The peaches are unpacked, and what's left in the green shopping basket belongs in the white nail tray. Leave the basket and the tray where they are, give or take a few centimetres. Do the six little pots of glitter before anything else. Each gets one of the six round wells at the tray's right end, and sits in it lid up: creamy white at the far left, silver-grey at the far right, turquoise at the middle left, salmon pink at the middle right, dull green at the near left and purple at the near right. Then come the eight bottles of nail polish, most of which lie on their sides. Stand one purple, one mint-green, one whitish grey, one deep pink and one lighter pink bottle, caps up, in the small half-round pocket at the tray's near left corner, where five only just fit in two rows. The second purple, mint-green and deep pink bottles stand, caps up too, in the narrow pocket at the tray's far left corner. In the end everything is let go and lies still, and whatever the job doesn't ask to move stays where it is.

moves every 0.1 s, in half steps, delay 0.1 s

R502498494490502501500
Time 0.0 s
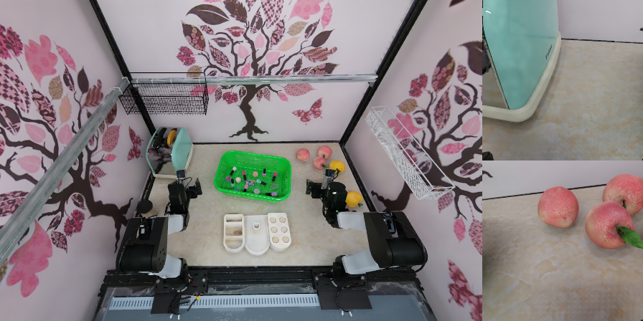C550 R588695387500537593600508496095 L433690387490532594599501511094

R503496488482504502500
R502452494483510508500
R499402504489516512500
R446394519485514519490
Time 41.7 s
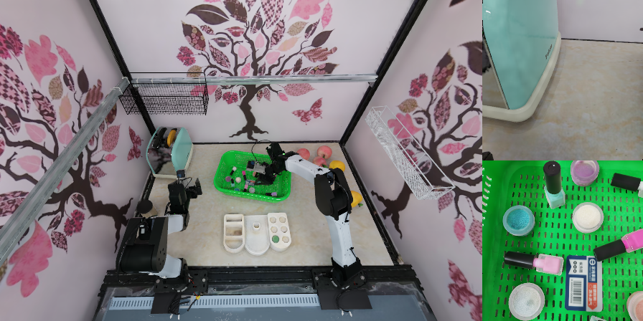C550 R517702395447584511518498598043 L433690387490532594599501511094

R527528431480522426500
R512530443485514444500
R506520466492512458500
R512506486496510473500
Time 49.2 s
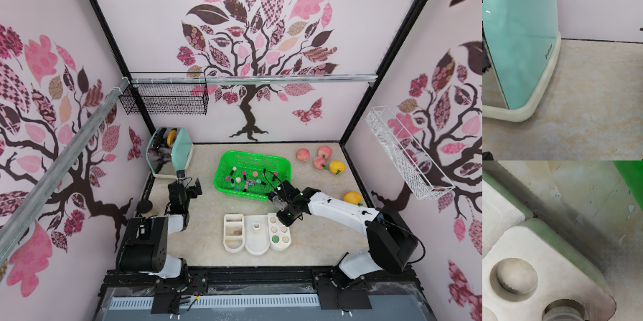C550 R543706343487598515573499569027 L433690387490532594599501511094

R497496501502500501504
R497496501
hold
R499496502502500501490
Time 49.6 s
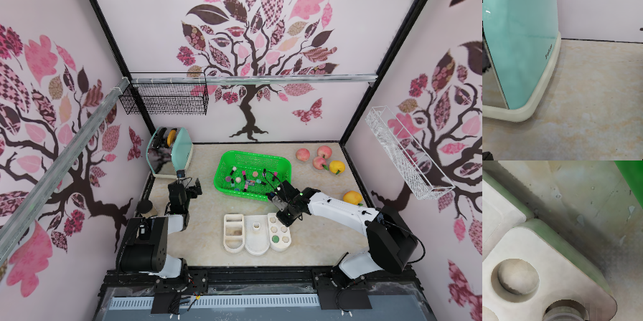C550 R543706343487598515573499569027 L433690387490532594599501511094

hold
R499502504500500500504
R501506506501500498500
R501512506499500497500
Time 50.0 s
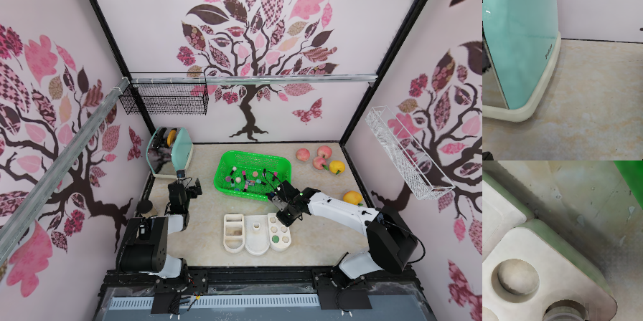C550 R542706343487598516573499569027 L433690387490532594599501511094

R503516502496500495500
R504520501494500494500
R504520498494500494500
R505520496494500494514
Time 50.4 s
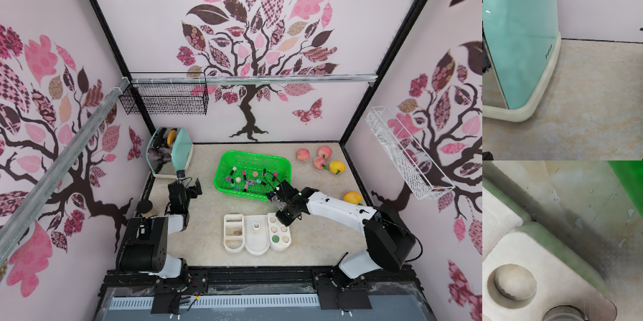C550 R542707344488598515573498569027 L433690387490532594599501511094

R505518496494500494510
R513516492494502494505
R519512489493502493500
R525492488493514488500
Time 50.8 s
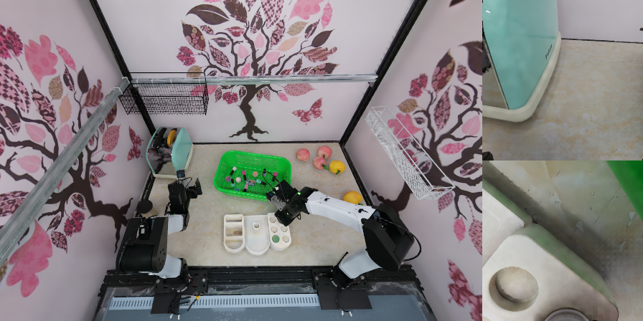C550 R542707344488598515573498569037 L433690387490532594599501511094

R533470491494526487500
R531426501506550487500
R523390513520566492500
R498374525529572500500
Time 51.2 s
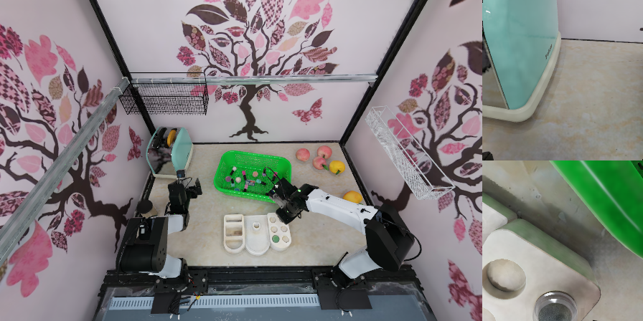C550 R543699346495598520583493555037 L433690387490532594599501511094

R478378533530570506500
R457414568523560506500
R446448599515552503500
R441490627508542498505
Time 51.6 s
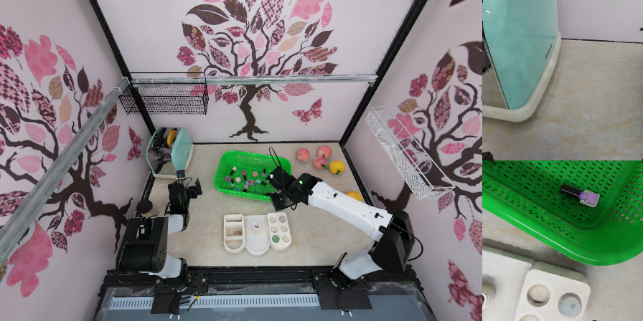C550 R532679356495593537596494528037 L433690387490532594599501511094

R445512636507536497505
R453524642508532498506
R460530649510534499500
R470548649513536499505
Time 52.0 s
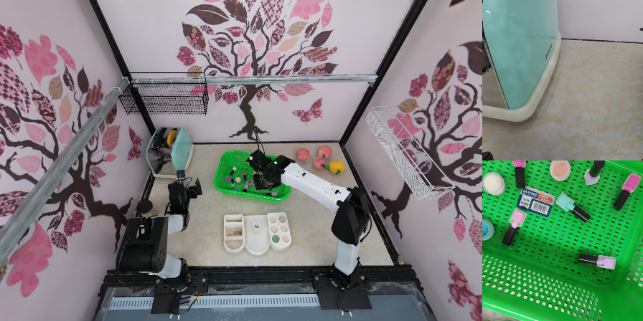C550 R519682379499591542599495513044 L433690387490532594599501511094

R477564646513538499500
R491576624512542501500
R499576610513544502500
R507572579513542502500
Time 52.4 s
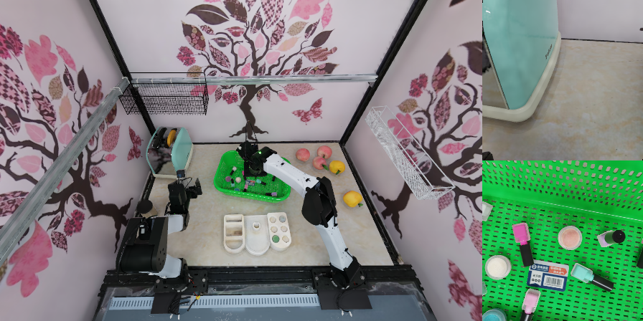C550 R513693400505588546600497495047 L433690387490532594599501511094

R505562564515538503500
R510556538511530502500
R512552525507524500500
R515536517506516499500
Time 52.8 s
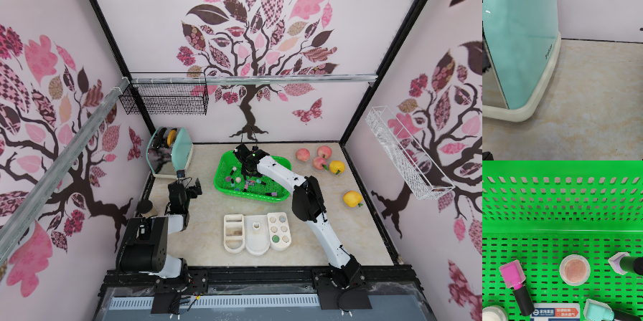C550 R511701406509586549598501481047 L433690387490532594599501511094

R517530511503510495500
R519530508500508493500
R518528505500506493500
R518528505500506493500
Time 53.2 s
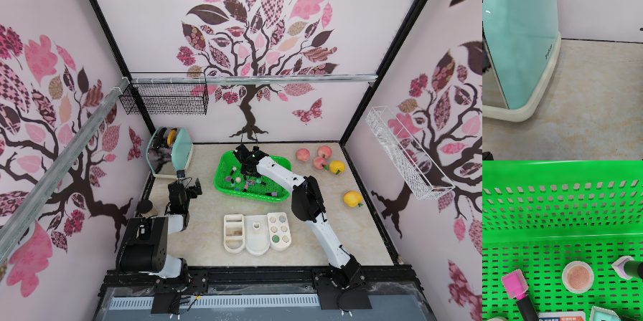C550 R511701407510586551597502478047 L433690387490532594599501511094

R518528505498504492500
R515524503497504493500
R512518503
R511508502
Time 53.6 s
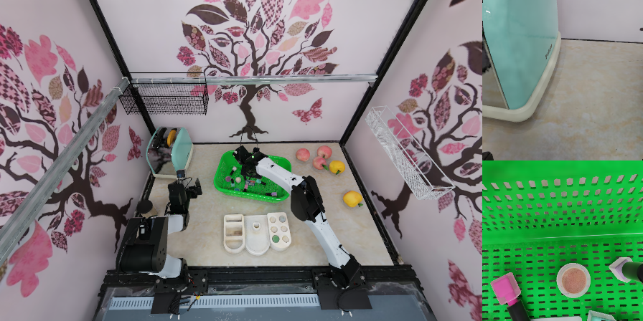C550 R512705407513586550597499477047 L433690387490532594599501511094

R508500503
R506496502
R503496499
hold
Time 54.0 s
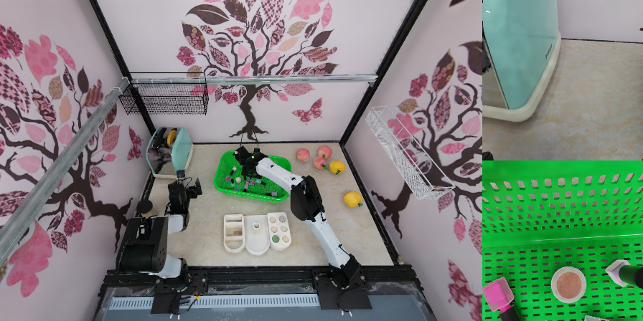C550 R513705408514586550597499476047 L433690387490532594599501511094

hold
hold
hold
hold
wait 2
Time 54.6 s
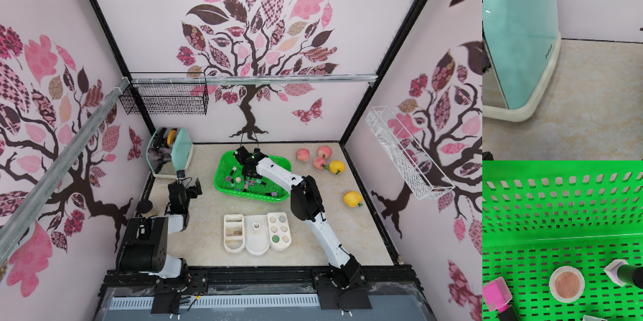C550 R514705407514586550597498476047 L433690387490532594599501511094

R497496501
R497496501
R499506516503498502500
R500516532
R504530534
R505546532
R503542521
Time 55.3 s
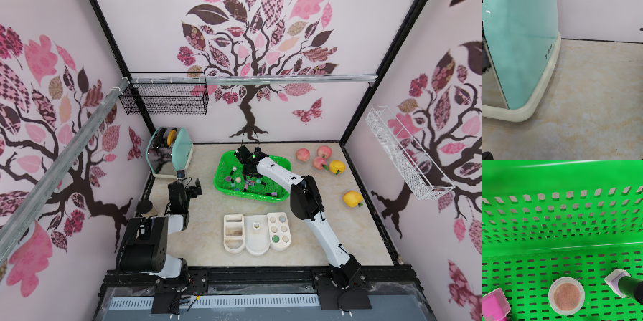C550 R515707411514585551597500474047 L433690387490532594599501511094

R496534509
R493528503
R493524503
R494524501
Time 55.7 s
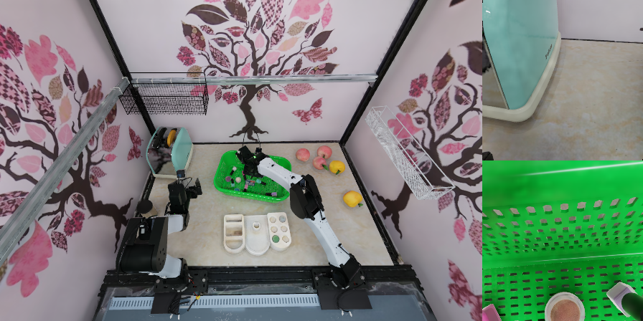C550 R516709412514585551597500474047 L433690387490532594599501511094

R493522503
R493528503
R494534501
R494538501496496499500
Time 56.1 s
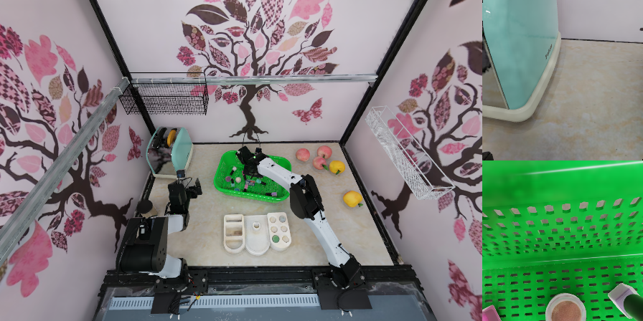C550 R515709412513585552597500474047 L433690387490532594599501511094

R496540499496496499500
R496536499496496499500
R496530499
R496526499
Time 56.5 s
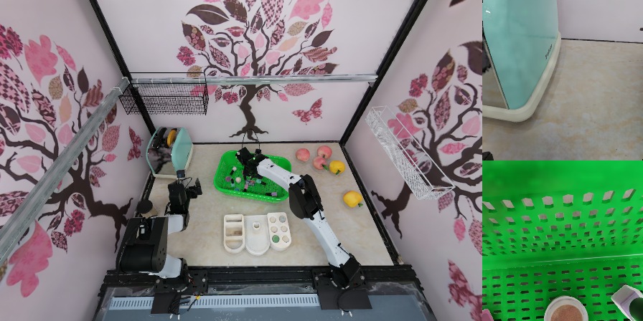C550 R515711412514585551597500474047 L433690387490532594599501511094

R496524499
R497524498
R496524499
R497522498
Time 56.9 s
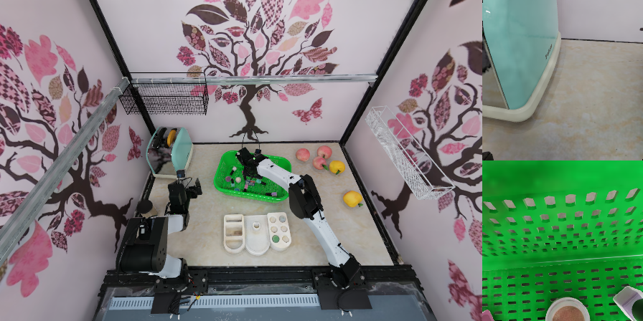C550 R515712412513585551597500474047 L433690387490532594599501511094

R497518498
R498508499
hold
R499496502
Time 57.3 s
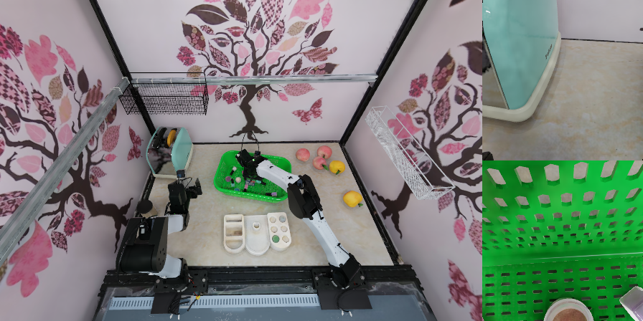C550 R515715412513586550597499476047 L433690387490532594599501511094

hold
hold
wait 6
R500498500500500500473
R499498502500500500473
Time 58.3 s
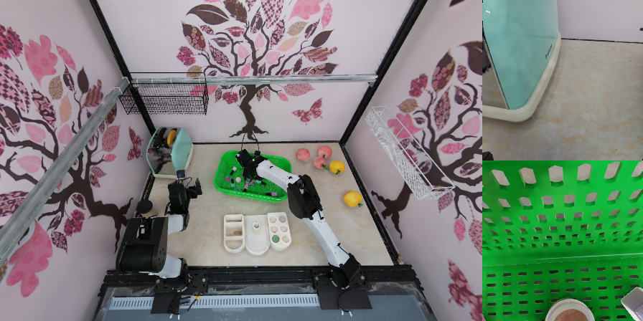C550 R515715412513586550597499476035 L433690387490532594599501511094

R502500497498500499486
R506502492495500497493
R504482493495498497493
R504460493495496497493
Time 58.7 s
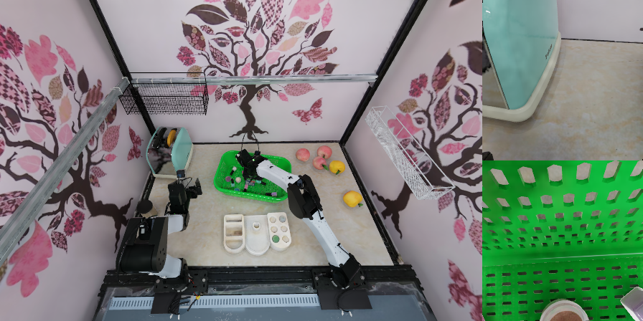C550 R515715412513586549597498476028 L433690387490532594599501511094

R494418498502490501490
R489388498504484505490
R492358473506474506504
R495326451509466508500
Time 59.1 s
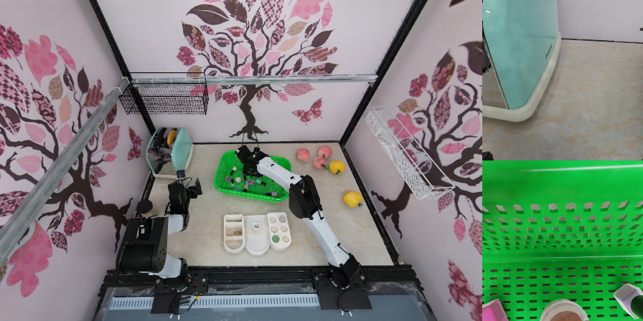C550 R514707412510586549598498482027 L433690387490532594599501511094

R506318415511460509490
R511326390511454509490
R521368372507450507504
R515404363506446506500
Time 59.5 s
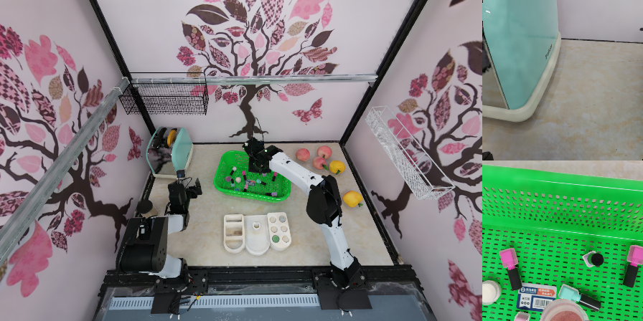C550 R520683397500586551600501499027 L433690387490532594599501511094

R516442354503444502490
R521460350503442502490
R528474350506442506504
R533480351507440507500
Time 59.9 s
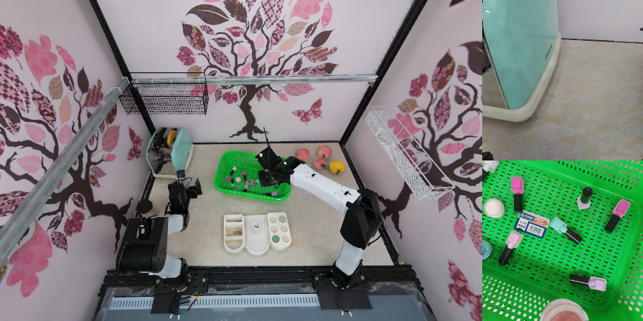C550 R528679372489588547597499525027 L433690387490532594599501511094

R532494355509438508490
R528506358511438509490
R527530369512440511504
R528546379512444511500
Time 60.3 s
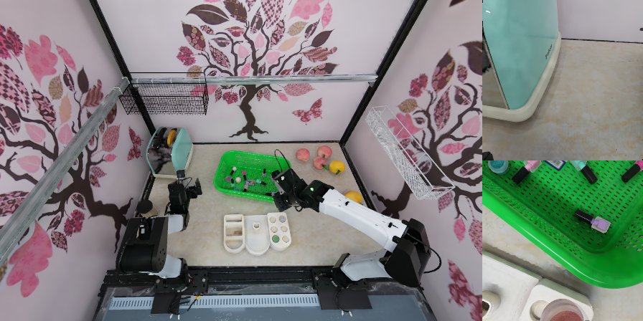C550 R538682348476587542586499551027 L433690387490532594599501511094

R518560409512456511490
R507564432512464511490
R494562462511476509504
R487556479508482510500
